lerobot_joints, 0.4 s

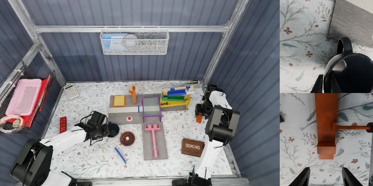R joints -19 123 97 -64 1 -3, 384 -442 58, 0 0 -100, -28 -96 0, 52. L joints -27 87 44 -24 -3 -42, 290 166 55, 38 -15 -91, 24 -94 25, 9. Camera -113 -45 925, 63 0 -78, -2 -100 -1
{"right_j1.pos": -19.5, "right_j2.pos": 123.1, "right_j3.pos": 97.0, "right_j4.pos": -64.4, "right_j5.pos": 1.3, "right_j6.pos": -3.4, "right_grip.pos": 59, "left_j1.pos": -26.6, "left_j2.pos": 87.0, "left_j3.pos": 44.3, "left_j4.pos": -24.2, "left_j5.pos": -2.7, "left_j6.pos": -41.6, "left_grip.pos": 10}

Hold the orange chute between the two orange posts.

{"right_j1.pos": -19.5, "right_j2.pos": 123.1, "right_j3.pos": 97.0, "right_j4.pos": -64.4, "right_j5.pos": 1.3, "right_j6.pos": -3.4, "right_grip.pos": 60, "left_j1.pos": -26.6, "left_j2.pos": 84.4, "left_j3.pos": 52.7, "left_j4.pos": -36.3, "left_j5.pos": -2.7, "left_j6.pos": -42.2, "left_grip.pos": 0}
